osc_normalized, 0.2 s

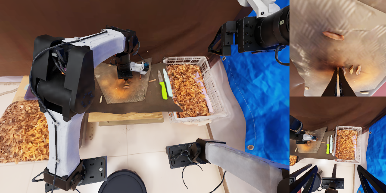R 274 -269 331, 49 2 -87, 3 -100 -1, 95. L 397 23 23, -1 0 -100, -100 -1 1, 6. Camera 60 8 549, 39 -12 -91, -14 -99 7

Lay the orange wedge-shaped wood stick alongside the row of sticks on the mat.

[0.000, 0.000, 0.000, 0.000, 0.000, 0.000, -1.00, -0.004, 0.006, -0.007, -0.005, -0.005, 0.000, 0.95]
